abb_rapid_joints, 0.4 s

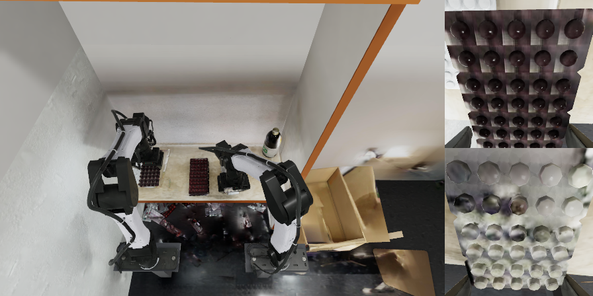R joints 32 102 66 -56 0 25, 254 -71 411, -3 -1 -100, 12 -99 1, 75. L joints 5 103 81 -70 0 4, 323 262 471, -2 0 -100, 4 -100 0, 78. Camera -159 -25 1310, 57 0 -82, 1 -100 1
T_ROB_R: MoveAbsJ [31.7,101.9,65.7,-56.1,0.2,24.9], vmax, fine, tool0;
T_ROB_R: g_MoveTo 75.2;
T_ROB_L: MoveAbsJ [5.5,103.2,81.5,-69.7,0.3,3.6], vmax, fine, tool0;
T_ROB_L: g_MoveTo 78.1;

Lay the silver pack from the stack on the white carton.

T_ROB_R: MoveAbsJ [31.5,101.4,65.7,-55.9,0.5,24.7], vmax, fine, tool0;
T_ROB_R: g_MoveTo 91.6;
T_ROB_L: g_MoveTo 67.0;
